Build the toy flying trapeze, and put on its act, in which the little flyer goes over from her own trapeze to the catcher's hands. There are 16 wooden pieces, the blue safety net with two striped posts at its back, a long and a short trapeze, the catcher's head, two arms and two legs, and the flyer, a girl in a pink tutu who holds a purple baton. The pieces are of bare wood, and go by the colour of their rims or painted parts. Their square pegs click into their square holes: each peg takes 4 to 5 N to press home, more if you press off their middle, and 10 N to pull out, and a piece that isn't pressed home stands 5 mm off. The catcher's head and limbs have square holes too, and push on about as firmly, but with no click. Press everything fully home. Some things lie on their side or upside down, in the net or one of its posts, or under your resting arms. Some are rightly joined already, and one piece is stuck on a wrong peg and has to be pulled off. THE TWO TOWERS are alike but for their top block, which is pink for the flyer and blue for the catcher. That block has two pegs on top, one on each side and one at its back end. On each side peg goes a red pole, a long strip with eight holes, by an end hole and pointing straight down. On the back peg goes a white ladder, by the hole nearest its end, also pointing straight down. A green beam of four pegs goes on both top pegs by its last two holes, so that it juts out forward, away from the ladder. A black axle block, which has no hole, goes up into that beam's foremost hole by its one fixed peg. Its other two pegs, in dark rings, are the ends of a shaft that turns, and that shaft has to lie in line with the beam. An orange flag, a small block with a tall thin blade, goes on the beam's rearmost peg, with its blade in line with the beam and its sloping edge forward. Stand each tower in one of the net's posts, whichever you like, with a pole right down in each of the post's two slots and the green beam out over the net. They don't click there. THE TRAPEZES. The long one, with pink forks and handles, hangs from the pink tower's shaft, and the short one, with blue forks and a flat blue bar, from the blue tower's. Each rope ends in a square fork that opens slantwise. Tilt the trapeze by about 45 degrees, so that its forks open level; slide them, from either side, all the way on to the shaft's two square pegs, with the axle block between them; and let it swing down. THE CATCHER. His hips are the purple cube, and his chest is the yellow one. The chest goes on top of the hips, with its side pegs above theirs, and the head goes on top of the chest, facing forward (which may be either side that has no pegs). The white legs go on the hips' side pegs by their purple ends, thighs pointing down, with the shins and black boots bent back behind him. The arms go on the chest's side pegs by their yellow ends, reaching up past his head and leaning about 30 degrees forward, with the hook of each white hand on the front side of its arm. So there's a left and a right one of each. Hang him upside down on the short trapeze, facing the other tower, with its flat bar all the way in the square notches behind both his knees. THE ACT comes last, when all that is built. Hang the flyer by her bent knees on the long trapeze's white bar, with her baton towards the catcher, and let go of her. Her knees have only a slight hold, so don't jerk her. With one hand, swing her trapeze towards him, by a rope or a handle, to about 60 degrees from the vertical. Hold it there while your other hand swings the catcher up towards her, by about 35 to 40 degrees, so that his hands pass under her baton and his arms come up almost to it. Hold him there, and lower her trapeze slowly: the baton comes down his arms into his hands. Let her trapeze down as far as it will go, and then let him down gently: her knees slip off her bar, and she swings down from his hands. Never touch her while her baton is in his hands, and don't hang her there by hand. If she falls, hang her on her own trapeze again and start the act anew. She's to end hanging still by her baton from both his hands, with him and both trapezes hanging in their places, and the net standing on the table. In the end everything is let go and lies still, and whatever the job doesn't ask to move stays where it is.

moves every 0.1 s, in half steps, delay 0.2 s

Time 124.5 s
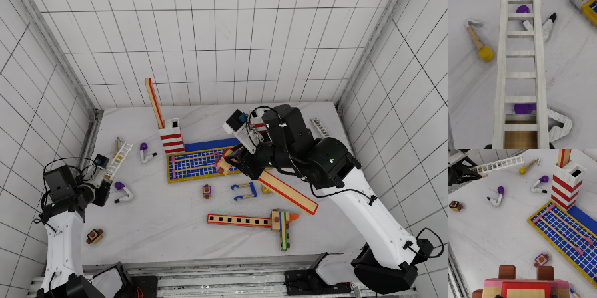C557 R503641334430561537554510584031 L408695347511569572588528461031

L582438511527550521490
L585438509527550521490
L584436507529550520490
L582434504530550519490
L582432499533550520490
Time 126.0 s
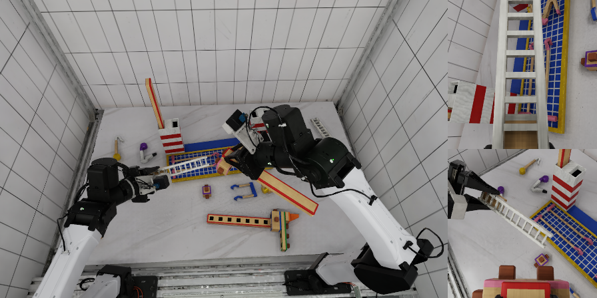C557 R503641334430561537554510584031 L456677341558550565517571431031

L573420458545546505490
L571418452544544503490
L570418450546544502490
L567416445547544500490
L564418444547544500490
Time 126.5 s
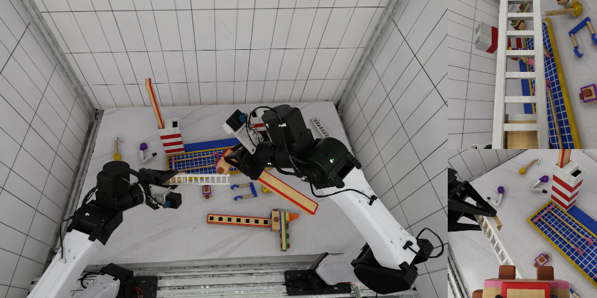C557 R503641334430561537554510584031 L469670333571542556497582443031

L542430461537532499490
L542428458537532496490
L545426451539534495490
L536434459534528494490
L539428453537530491490
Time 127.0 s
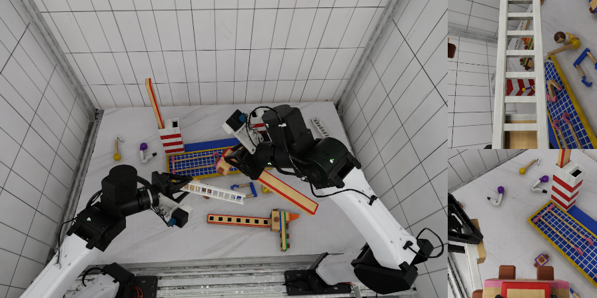C557 R503641334430561537554510584031 L481662323583534543483591462031

L540422450539532490490
L533430459534526491490
L539424460536528490490
L546424460538530489490
L548428471535530488490
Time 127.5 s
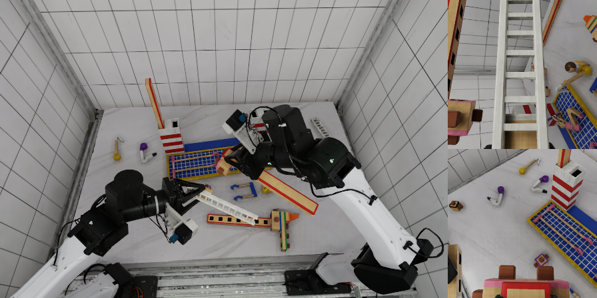C557 R503641334430561537554510584031 L487656316590528534479595477031

L542436484530524488490
L529446498524516490490
L525450499522512489490
L521450496519512489490
L515452493517510490490
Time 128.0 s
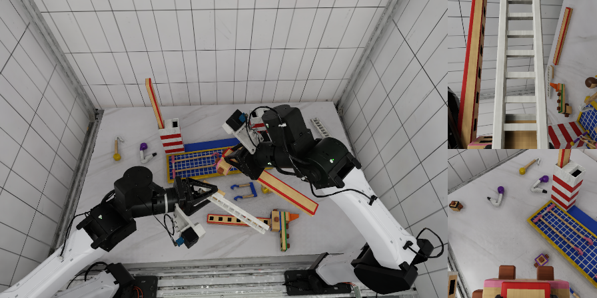C557 R503641334430561537554510584031 L495652314594524525478597490031

L512456497514508489490
L512458500513506490490
L512462504511506491490
L511462503511506491490
L506462499511506491490
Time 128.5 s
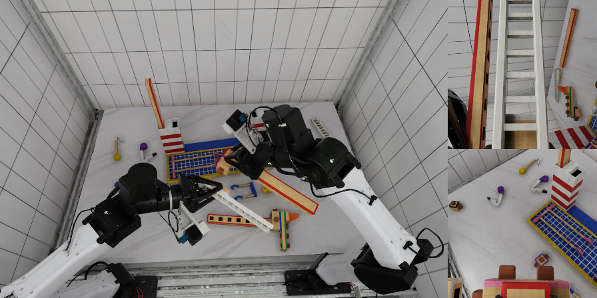C557 R503641334430561537554510584031 L498651316595522524479598493031

L502460496511504491490
L501460495511504491490
L500462496511504491490
L500464496511504491490
L500464496509504492490
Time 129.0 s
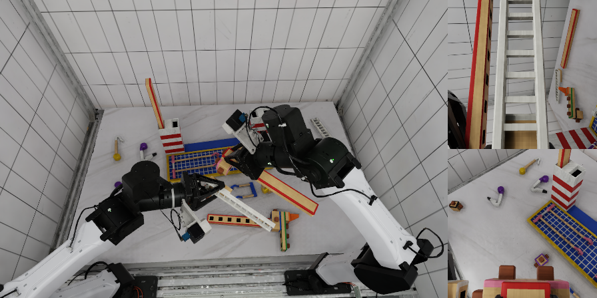C557 R503641334430561537554510584031 L499651316595521523479598494031

L500466496509504492490
L500466496509504492490
L500466496509504492490
L501466495509504492490
L501466495510504494490
L500468496510504494490
L500468496509502492490
L500468496507502493490
L498468497507502493490
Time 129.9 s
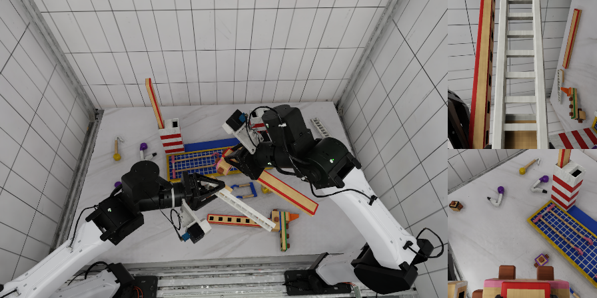C557 R503641334430561537554510584031 L499650316595521523480598495031

L498468497507502493490
L500468496507502493490
L500468496507502493490
L500468496507502493490
L498468497507502493490
L498468497507502493490
L500472496507502493490
L500476496506502494490
L498476497506502494490
L500476496506502494490
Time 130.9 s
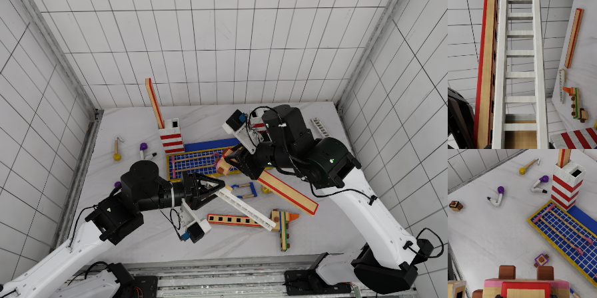C557 R503641334430561537554510584031 L499649316595519523481598496031

L500476496506502494490
L500476496506502494490
L498476497506502494490
L500476496506502494490
L498478497505502497490
L498480497505502497490
L500482496505502497490
L500490496
L498490497
L498490497
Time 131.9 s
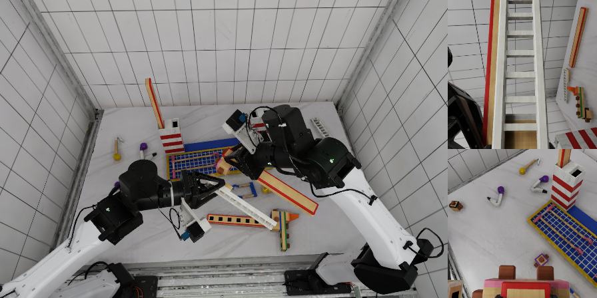C557 R503641334430561537554510584031 L499647316596518523482598498031

L498490497
L500490496
L498490497
L498490497
L498490497
R499506494499500503490 L499494498
R498510489498500504490 L499498498502500499490
R496512486496500505490 L500500500
R498504485499498505490
R497498483500498507490
R497496483500498507490
R494496483
R495496484
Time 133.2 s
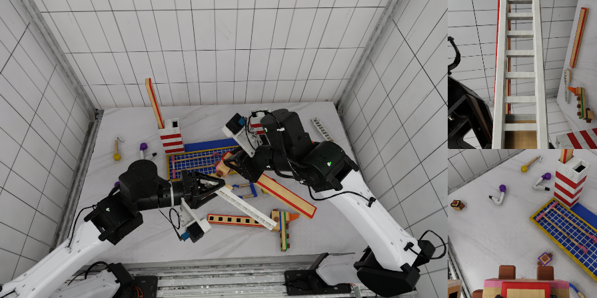C557 R503643333430561536554512583031 L499647316596518523482598498031

R496496486 L500504500
R498498489 L500506500
R501498490 L500506500
R503498493 L500508500
R504498495 L499508498
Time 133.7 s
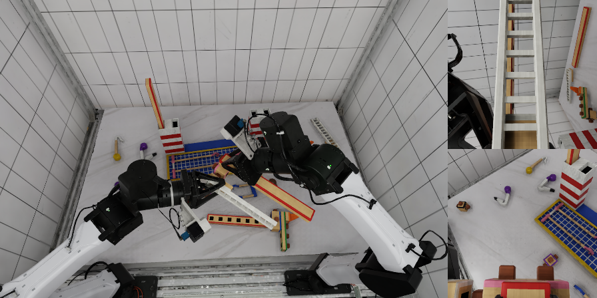C557 R501643331428560535553514584031 L499646316596517523483599499031

R504498495 L499508498
R504498495 L500508500
R504498495 L500508500
R504498495 L500510500
R504498495 L500508500
R502500496 L500508500
L500508500
L500510500
L500508500
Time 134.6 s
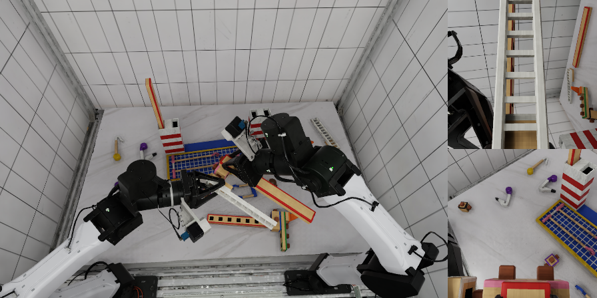C557 R502642330428560535552514584031 L499646316596517523483599499031

L500508500
L500508500
L500508500
L500506500
R500498500 L500504500
L500500500500500500490
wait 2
R500496500
R499494498
R499494498
R500494500
R500492500
R500492500
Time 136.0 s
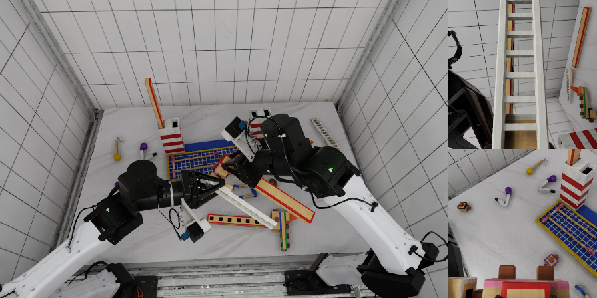C557 R502642330428560536553513584031 L499647316596517523483599499031

R500494500
hold
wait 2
R500498500
R500498500
hold
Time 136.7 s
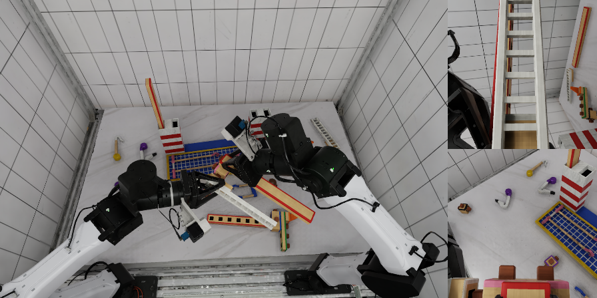C557 R502641330428559536553513584031 L499647316596517523483599499031

R500504500
R498506501
R498506501
R498506501
R498506501
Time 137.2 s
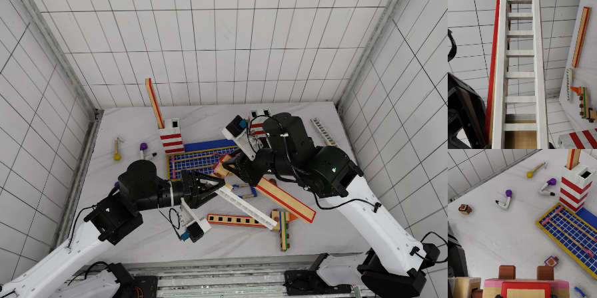C557 R502641330428559536553513584031 L499647316596517523483599499031

R498506501
R498506501
R498504501
hold
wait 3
R502500499
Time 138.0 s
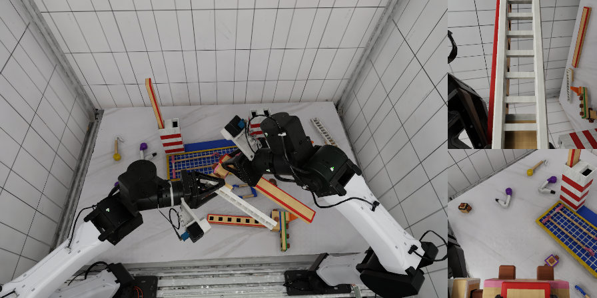C557 R501641330428560536553513584031 L499647316596517523483599499031

R500502500
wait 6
R500502500
hold
R500504500
hold
hold
hold
hold
hold
R502496499
R502494499
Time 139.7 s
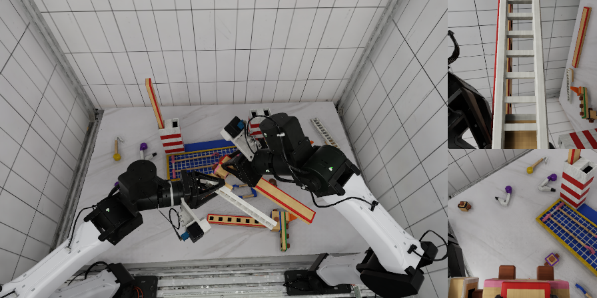C557 R501642330429561535553514584031 L499647316596517523483599499031

R502494499
R502494499
R502494499
R502494499
R502494499
R502496499
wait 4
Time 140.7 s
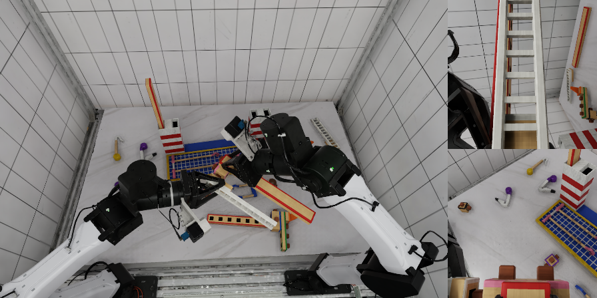C557 R501642330428560536553513584031 L499647316596517523483599499031

hold
hold
R499500498
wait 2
R499498498
R498498497
R498498497
R498498497
R498498497
R498498497
R497498495
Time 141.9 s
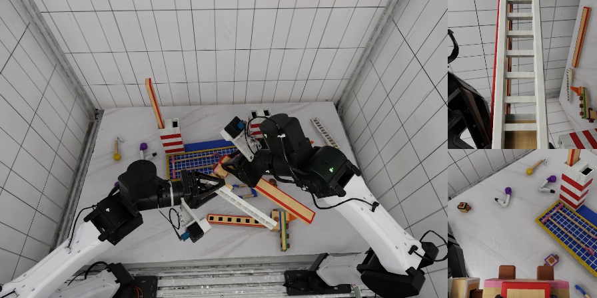C557 R501642330429560536553513584031 L499647316596517523483599499031

R497498495
R498498497
R498498497
R497498495
R497498495
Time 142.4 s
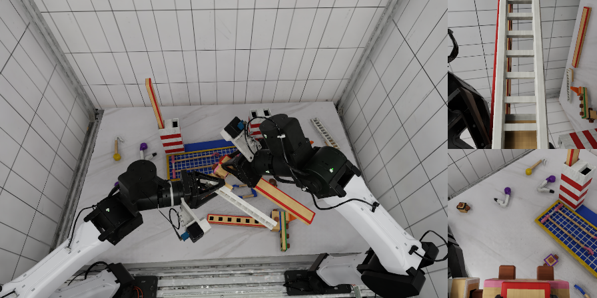C557 R501642330429560537554513584031 L499647316596517523483599499031

R497498495
R498498497
R498498497
R498498497
R497498495
R498498497
R498498497
hold
R499498498
R500498500
R501498502
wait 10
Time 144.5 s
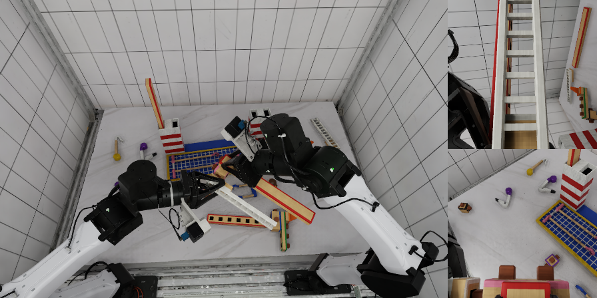C557 R501642330428560536553514584031 L499647316596517523483599499031

hold
R502502503
R502502503
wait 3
R502502503
R502502503
R502504503
R502504503
R502504503
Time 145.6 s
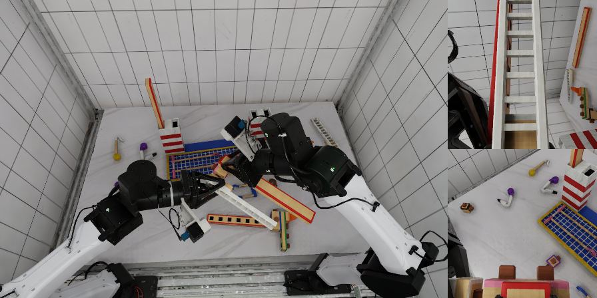C557 R501641329428559535552514584031 L499647316596517523483599499031

R502504503
R502504503
R501504502
R501504502
R502504503
R502504503
R501504502
R502504503
R502504503
R501504502
R501504502
R503506505501504497490
R505508509502506496490
R505508509502506496490
R504508507501506497490
R502506503499502498490
R500502500
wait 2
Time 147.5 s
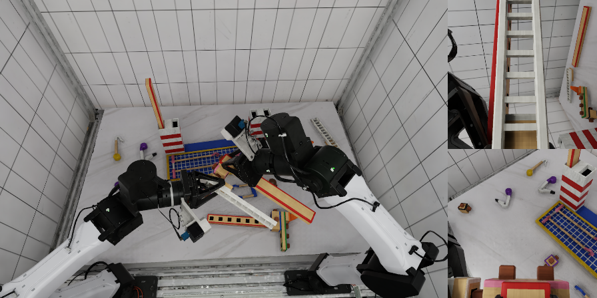C557 R501641330428559536553513584031 L499647316596517523483598499031

R501506502
R501506502
R501506502
R501506502
R499506503
R499506503
R499506503
R501506502
R501504502
R501504502
R501504502
R501504502
R501504502
hold
R501504502
R501504502
hold
R498506504501500502490
R495506508
R495506508
R494502506
R496500500
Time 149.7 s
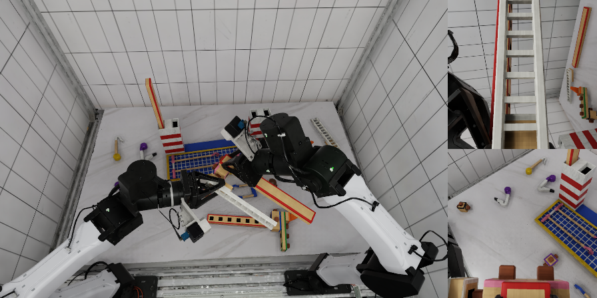C557 R502642330429560536553513584031 L499647316596517523483599499031

R499498498
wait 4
R499496498
R500494496
R500492496
R501492497
R501492497
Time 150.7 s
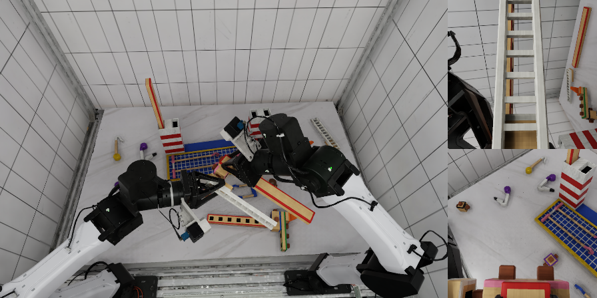C557 R501642330429560536553513584031 L499647316596517523483598499031

R501492497
R501492497
R501494497
R501492497
R501492497
R501492497
R501492497
R501490497
R501490497
R501490497
R501490497
R501490497
R501490497
R501490497
R501490497
R501492497
R502492499
R502492499
R502492499
R500494500
R500494500
R500494500
R500494500
R502494499
R502494499
R500494500
R500496500
R501496502
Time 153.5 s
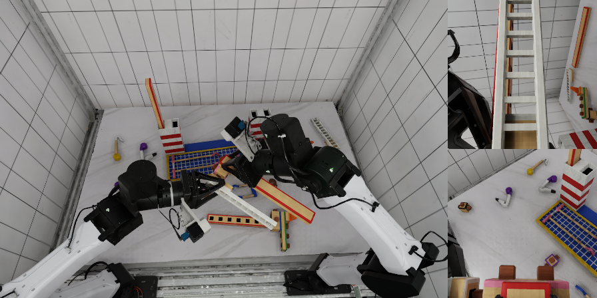C557 R501642330428560536553513584031 L499647316596517523483598499031

R501496502
R500496500
R500496500
R500496500
R500496500
R500496500
R500496500
R500496500
R499496503
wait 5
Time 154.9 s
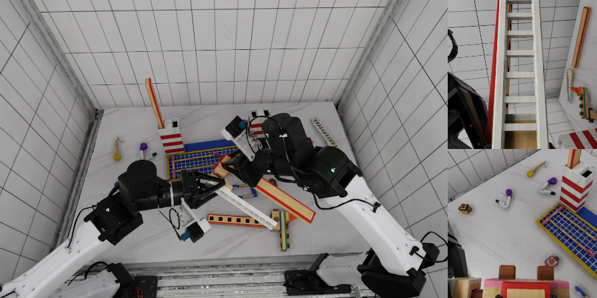C557 R502640330428558536553513584031 L499647316596517523483598499031

R498502501499500498490
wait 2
R498510501
R498512501497500495490
R498512501497500495490
R498512501497500495490
R500514500496500493490
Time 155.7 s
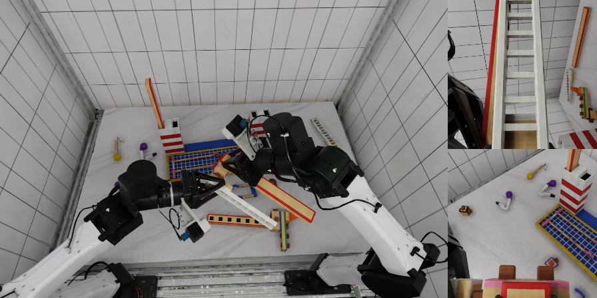C557 R502639330427558537553513584031 L499647316596517523483598499031

R500516500496500493490
R500516500496502493490
R501514502497502495490
R501514502497502495490
R501514502497502495490
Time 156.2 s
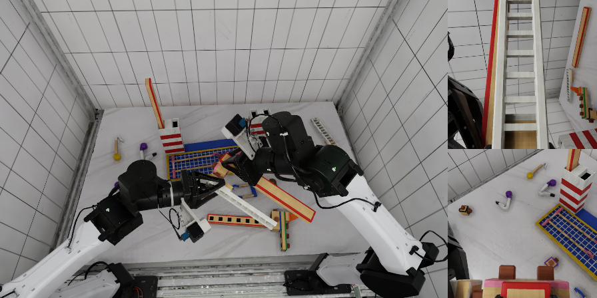C557 R501640330428559537553513584031 L499647316596517523483598499031

R501514502497502495490
R501514502497502495490
R501514502497502495490
R501514502497502495490
R500512500
R500508500
R501504497
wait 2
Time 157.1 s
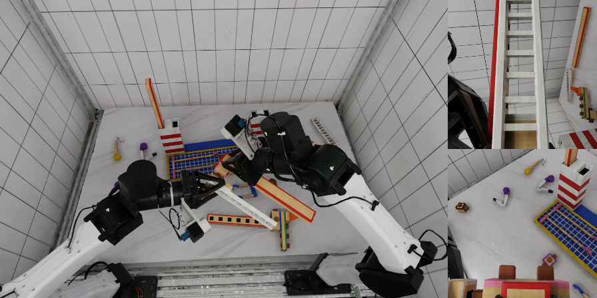C557 R502641331429561537554513583031 L499647316596517523483598499031

hold
hold
hold
hold
R499500498
hold
R499500498
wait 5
R499500498
hold
R499500498
R501500497
R500500496
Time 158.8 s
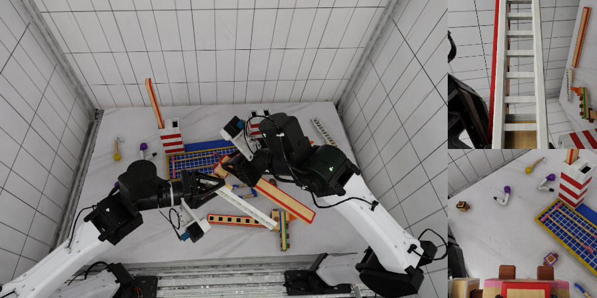C557 R501641330429561536554513583031 L499647316596517523483598499031

R500500496
R499500494
R499498494
R499498494
R499498494
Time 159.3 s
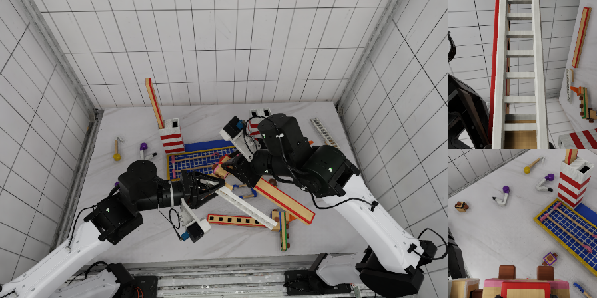C557 R501642330430561537555512583031 L499647316596517523483599499031

R499498494
R499498494
R499498494
R499498494
R499498494
R499498494
R499498494
R499498494
R500498496
R498498497
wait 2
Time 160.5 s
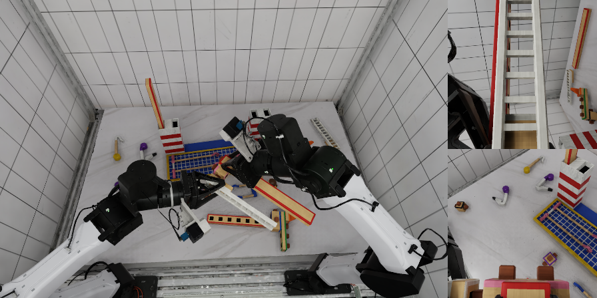C557 R501641329430561537555512583031 L499647315596517522483599499031

hold
hold
hold
hold
hold
hold
R499500498
R500500500
R501500502
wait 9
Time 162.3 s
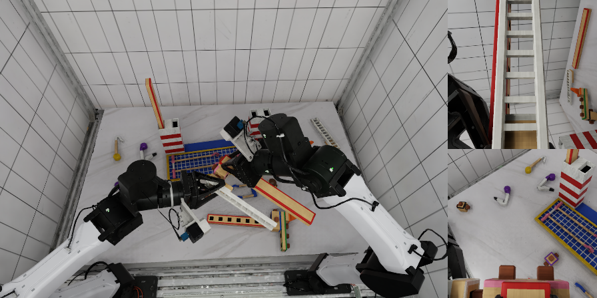C557 R501642330430561536554513583031 L499647315596517522483599499031

R501500502
hold
R503500501
hold
R503498501
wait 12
R504502502
R504502502
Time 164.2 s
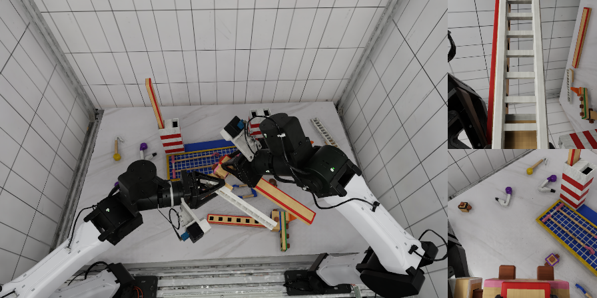C557 R501641329429560536553513584031 L499647316596517523483599499031

R504504502
R504504502
R504504502
R505506504
R505506504
R504506502
R503506501
R503506501
R503506501
R504506502
R503506501
R503506501
R503506501
R503506501
R501506502
R501506502
R500506504
R500506504
R500506504
R500508504
R501512506500500496490
R501510506
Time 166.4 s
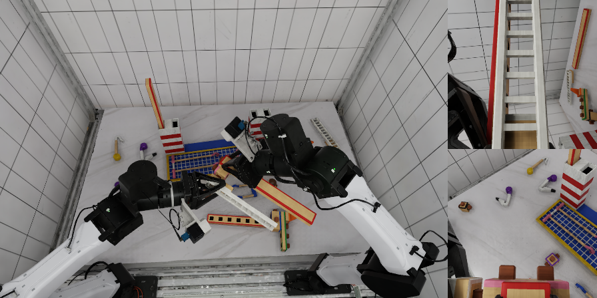C557 R502641329429560536553513584031 L499647315596517522483598499031

R501510506
R499506503
R498502501499502498490
hold
R498500504
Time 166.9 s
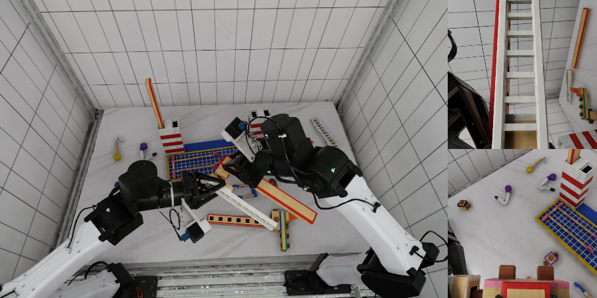C557 R502642329429561536553512584031 L499647316596517523483598499031

R499500505
R499500505
R499500505
R499500505
R499500505
R499500505
R499498505
R499498505
R497498507
R497498507
R497498507
R495502510
R491504515
R491506515
R492504514
R493500511
R496496505
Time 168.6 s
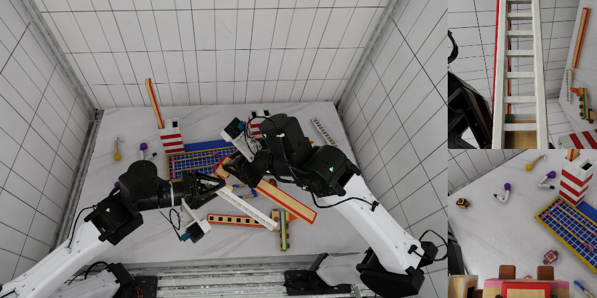C557 R502643330430562535553513584031 L499647316596517523483598499031

R500492500
R501492502
R500492500
R500494500
R500494500
R500494500
R500494500
R500494500
R500494500
R500494500
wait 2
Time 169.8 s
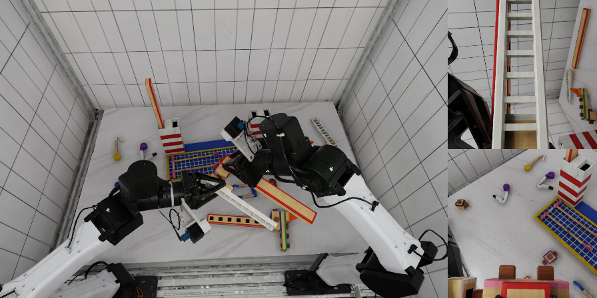C557 R502642330430561536554512583031 L499647315596517522483598499031

hold
hold
hold
R499500498
R499500498
R500500496
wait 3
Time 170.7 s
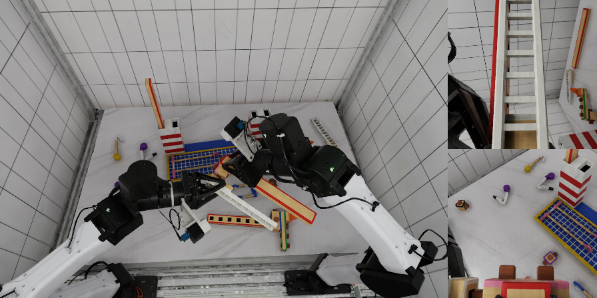C557 R502642329430561536554512583031 L499647315596517522483598499031

hold
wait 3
R501502497
hold
R500504500
R500506500
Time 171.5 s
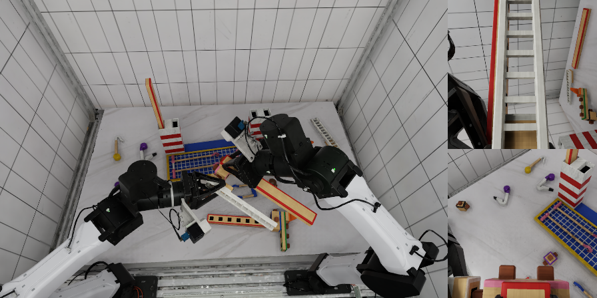C557 R502641329430561537554512583031 L499647315596517522483598499031

R500506500
R500506500
R498506501
R498506501
R498506501
R498506501
R498506501
R498506501
R498506501
R498506501
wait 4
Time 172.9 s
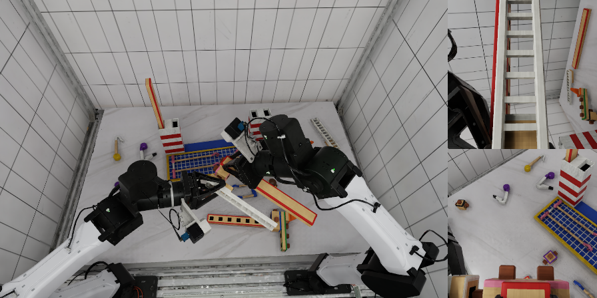C557 R502642329430561537554512583031 L499647315596517522483599499031

R498498501
hold
R498496501
R498496501
R498496501
R498496501
R498496501
R498496501
R498496501
R498496501
R498496501
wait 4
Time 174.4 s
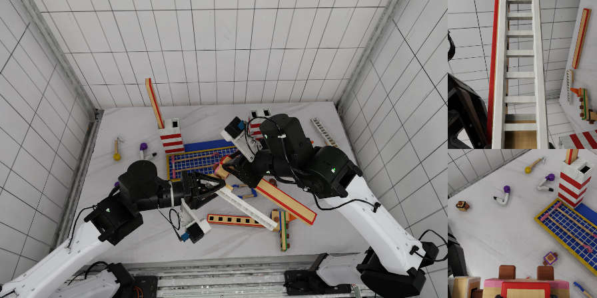C557 R502641329430561537554512583031 L499647315596517522483599499031

hold
R500504500
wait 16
R501496502
hold
R501496502
R500496500
R500496500
R500496500
R500496500
R499496498
R499496498
hold
hold
hold
R500496500
hold
R500496500
hold
hold
hold
